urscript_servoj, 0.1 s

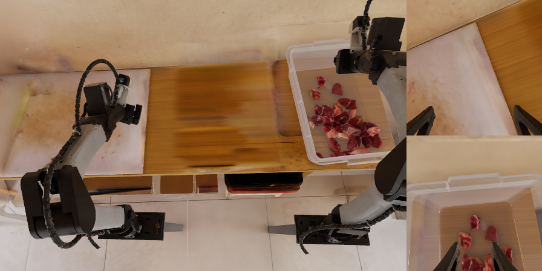R joints -6 104 89 -36 -4 -5, 486 -350 184, 62 1 -78, 1 -100 0, 39. L joints 8 87 48 -10 6 24, 390 345 98, 65 -1 -76, -25 -95 -20, 93. Camera -6 22 872, 34 7 -94, 2 -100 -7
servoj([-0.1060, 1.8188, 1.5460, -0.6266, -0.0782, -0.0940]) # right
rq_move(149) # right
servoj([0.1312, 1.5223, 0.8370, -0.1787, 0.0965, 0.4215]) # left
rq_move(0) # left

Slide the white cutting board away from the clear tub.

rq_move(148) # right
servoj([0.0614, 1.7921, 1.0779, -0.1025, 0.0347, 0.3600]) # left
rq_move(1) # left
